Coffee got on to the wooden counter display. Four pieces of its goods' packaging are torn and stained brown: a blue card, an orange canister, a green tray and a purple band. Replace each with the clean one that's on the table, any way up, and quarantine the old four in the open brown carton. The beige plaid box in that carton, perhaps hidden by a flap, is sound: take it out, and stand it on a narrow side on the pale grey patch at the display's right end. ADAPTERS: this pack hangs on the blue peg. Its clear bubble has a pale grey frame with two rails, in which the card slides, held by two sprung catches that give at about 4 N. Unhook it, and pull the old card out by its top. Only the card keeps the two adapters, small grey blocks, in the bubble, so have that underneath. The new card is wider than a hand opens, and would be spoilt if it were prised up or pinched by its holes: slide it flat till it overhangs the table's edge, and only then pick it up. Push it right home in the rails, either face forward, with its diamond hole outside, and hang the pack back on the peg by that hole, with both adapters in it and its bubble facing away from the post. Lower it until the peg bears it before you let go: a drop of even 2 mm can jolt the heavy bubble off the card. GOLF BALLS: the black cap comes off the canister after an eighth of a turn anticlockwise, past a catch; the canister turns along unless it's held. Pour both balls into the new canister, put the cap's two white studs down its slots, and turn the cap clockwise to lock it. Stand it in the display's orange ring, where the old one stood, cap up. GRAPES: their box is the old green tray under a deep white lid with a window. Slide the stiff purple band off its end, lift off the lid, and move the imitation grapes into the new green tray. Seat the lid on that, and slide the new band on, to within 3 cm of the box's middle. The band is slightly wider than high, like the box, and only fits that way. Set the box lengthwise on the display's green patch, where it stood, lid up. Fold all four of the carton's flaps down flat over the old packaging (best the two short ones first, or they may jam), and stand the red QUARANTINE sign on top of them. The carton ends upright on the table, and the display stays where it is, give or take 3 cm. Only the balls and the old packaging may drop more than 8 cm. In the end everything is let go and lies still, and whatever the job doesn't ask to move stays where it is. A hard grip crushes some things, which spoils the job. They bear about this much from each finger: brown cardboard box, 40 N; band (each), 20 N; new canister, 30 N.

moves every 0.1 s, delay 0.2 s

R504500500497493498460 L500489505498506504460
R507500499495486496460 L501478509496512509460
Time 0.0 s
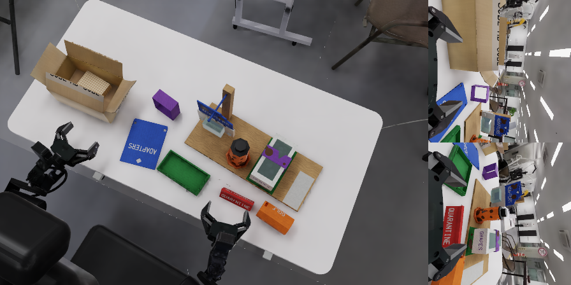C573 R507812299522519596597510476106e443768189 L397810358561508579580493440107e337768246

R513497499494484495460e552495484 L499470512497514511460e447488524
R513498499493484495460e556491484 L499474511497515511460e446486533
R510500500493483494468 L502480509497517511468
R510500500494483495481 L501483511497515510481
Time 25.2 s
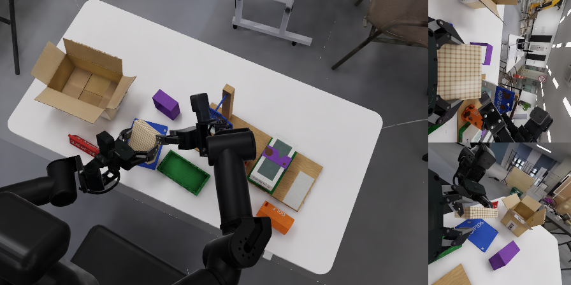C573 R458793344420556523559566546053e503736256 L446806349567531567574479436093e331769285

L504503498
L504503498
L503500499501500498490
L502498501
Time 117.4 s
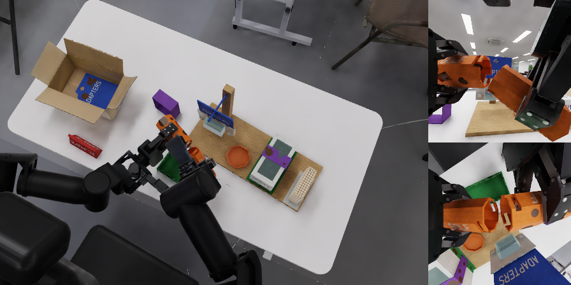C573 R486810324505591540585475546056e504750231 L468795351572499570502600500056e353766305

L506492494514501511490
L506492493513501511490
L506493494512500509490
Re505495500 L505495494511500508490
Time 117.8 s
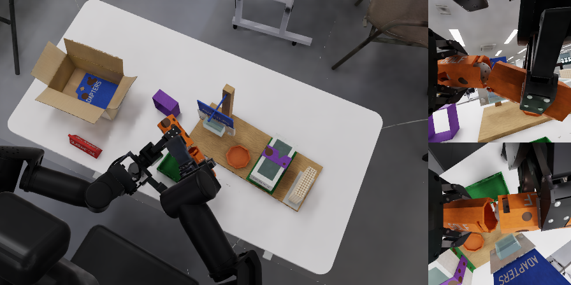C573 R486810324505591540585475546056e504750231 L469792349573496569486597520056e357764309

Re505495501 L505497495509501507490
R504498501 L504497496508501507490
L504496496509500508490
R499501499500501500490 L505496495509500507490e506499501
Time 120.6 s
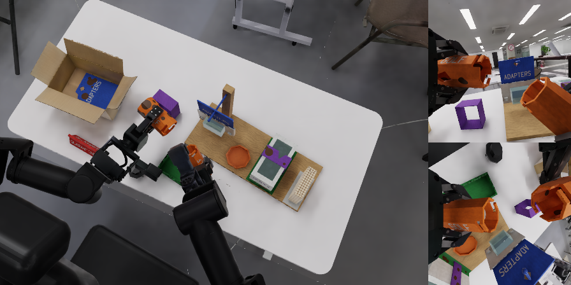C573 R482810326498579561591476534056e504752217 L454784361557517580480598494056e348761313

R492506497513505509490 L483499511485491493490
R493507497513505509490 L482499511484491493490
R493508496513505509490 L482498511484492493490
R492507497513505509490 L482498512485491494490e495506489
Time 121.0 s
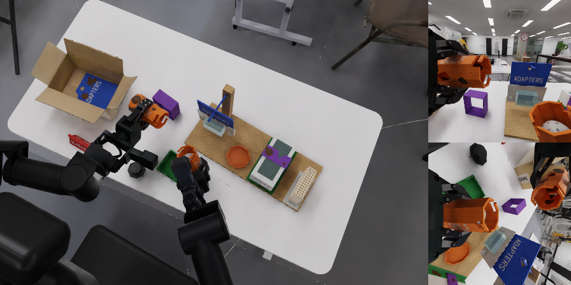C573 R479809328492563578595482524056e501754205 L448785365549532581491595469056e346762311

R491507498513504509490 L482498512485491494490e498507488
R491506498513504509490 L483500511484491493490
R491507498513505509490 L482499512484491493490
R490506499513505509490 L483498512484491493490
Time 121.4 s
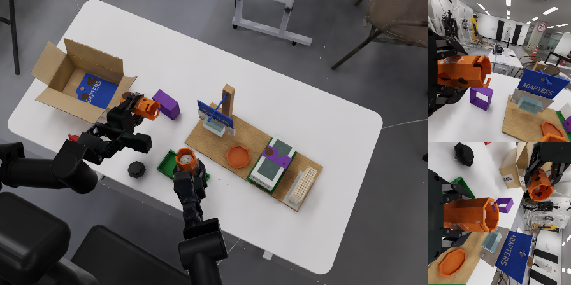C573 R476810328491543590598490515056e494758199 L441785369543547577503585447056e344764308

R490506499513504509490 L483498512485491493490
R494505499507503505490 L483499512485491493490e506504494
R498506498e490505499 L483500511484491494490e508504494
L482502512484490494490
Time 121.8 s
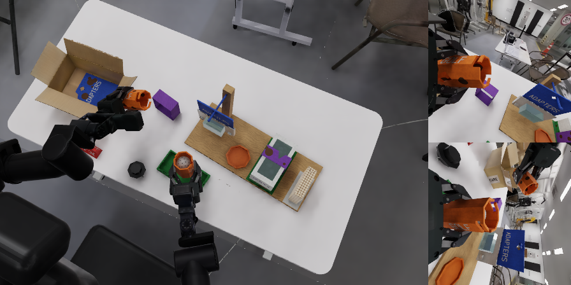C573 R473811328493525597600499508056e485763197 L434785374539561569518568429056e345764308

L482501513485490494490
L483501513485491494490
L483501513485491493490
L483502513485491493490e509499503
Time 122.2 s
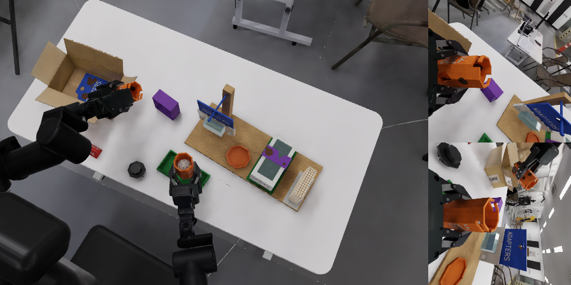C573 R473812328493524597600499507056e483764197 L427787378537575555534545417056e348765308

L483502513485490494490
L483504513485490494490
L483503514485491494490
L482504513484491494490
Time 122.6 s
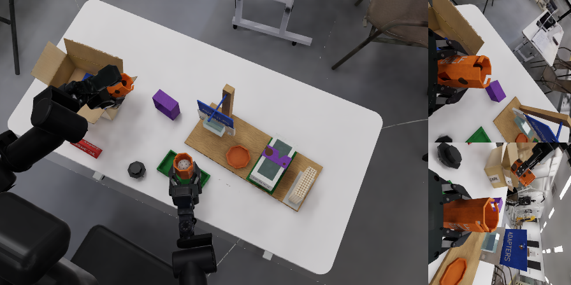C573 R472812328493524597600500507056e483764197 L421789381537582543546524415056e351764310

L483505513484491494490
L484506512485490494490
L483505513485490494490
L484506512484491494490
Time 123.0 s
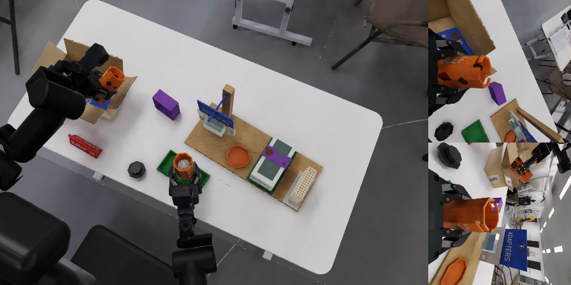C573 R472812328493524597600500507056e483764197 L414791386540587527557499418056e355761313

L482506513484491494490
L484508512484491494490
L483510513484490494490
L485519511486491495490
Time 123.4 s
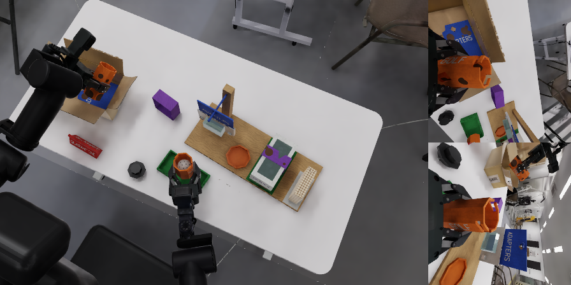C573 R472812328493524597600500507056e483764197 L408795390546588511566475429056e359758318

L487527510489493496490
L493532505493496497490
L498531502497498498490
L501518500
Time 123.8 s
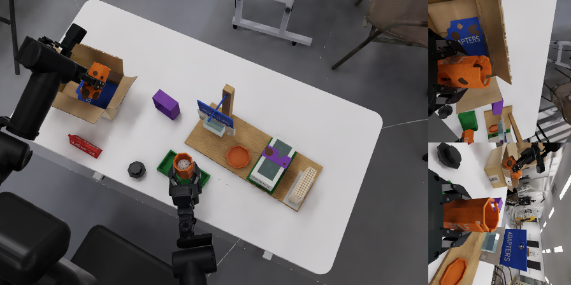C573 R472812328493524597600500507056e483764197 L402804394550586500570459442056e362754322

L500517499
L499520500
L500520498
L500512499
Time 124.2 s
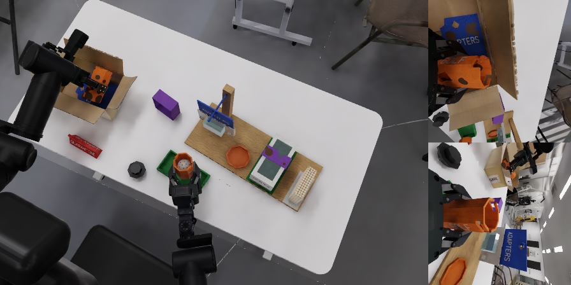C573 R472812328493524597600500507056e483764197 L402813394551586500570458443056e365754321

L499509500
L499510500
L500510500
L500508500
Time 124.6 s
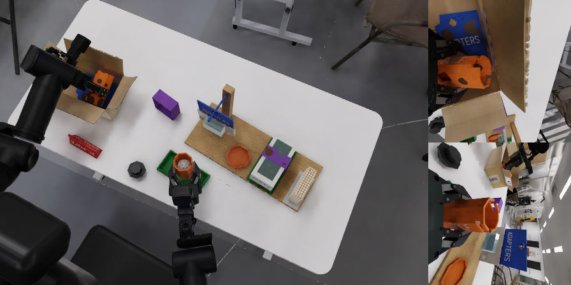C573 R472812328493524597600500507056e483764197 L402818394552586499570457443056e366754321

L500507500
L500507500
L500507500e494499502
L500506500e493499503
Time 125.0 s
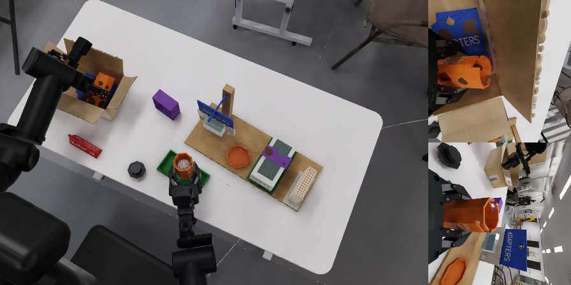C573 R472812328493524597600500507056e483764197 L402822394552586499570457443056e366754321

L495504501
L498502500
hold
hold
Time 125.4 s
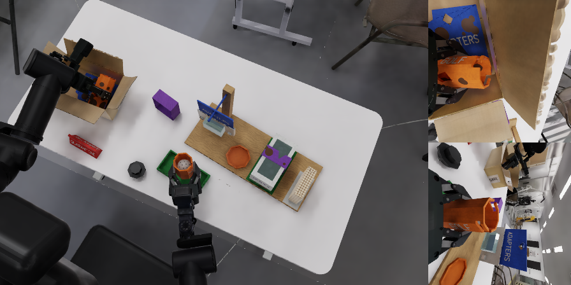C573 R472812328493524597600500507056e483764197 L402824394552585499570457444056e365754321

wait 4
R500500500500500500505 L499500500500500500514
L499500500500500500514
L500500500500500500510
hold
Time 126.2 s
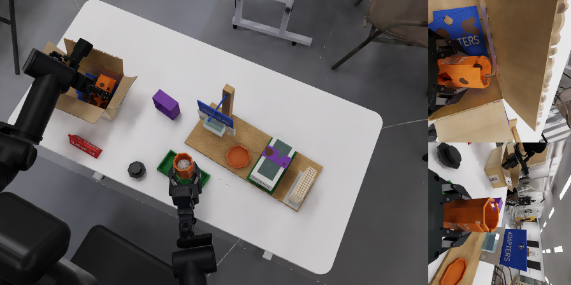C573 R472812328493524597600500507056e483764197 L402824394552586499571457444062e365754321

L495491499
L490482500
L490473501
L494467500
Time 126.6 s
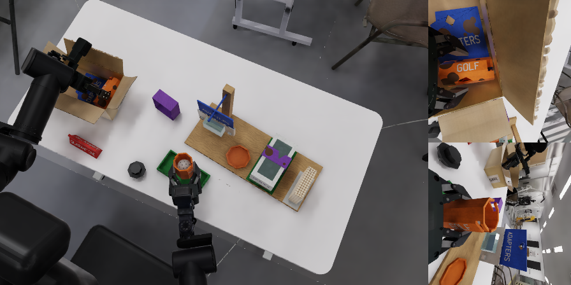C573 R472812328493524597600500507056e483764197 L401821394552585499570456444068e364754321

L497468501
L500469496502503500500
L503468490504506498500
L503473489504506499500
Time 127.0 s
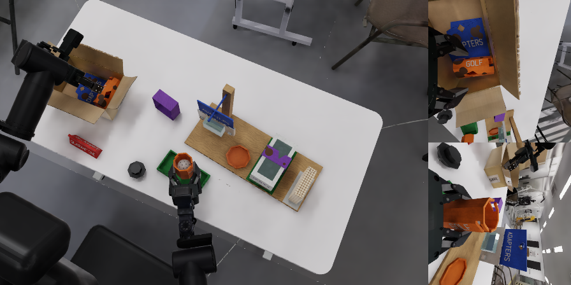C573 R472812328493524597600500507056e483764197 L399808393553585499570456443068e359754322

L505486480506509497500
L509493473508513494500
L509500466508514493500
L509502467508514493500
